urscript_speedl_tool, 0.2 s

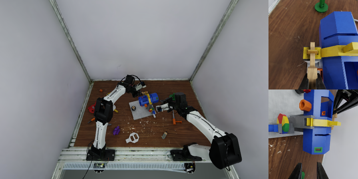R 209 737 471, -51 60 61, -20 -77 60, 26. L 46 766 590, 69 70 19, 27 -1 -96, 13. Camera 910, -1 77 64, 100 2 0

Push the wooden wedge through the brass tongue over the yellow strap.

speedl(in_tool([0.000, 0.000, 0.000, 0.00, 0.00, 0.00]), a=5) # right
rq_move(184) # right
speedl(in_tool([-0.001, 0.000, -0.001, 0.00, -0.03, 0.01]), a=5) # left
rq_move(255) # left
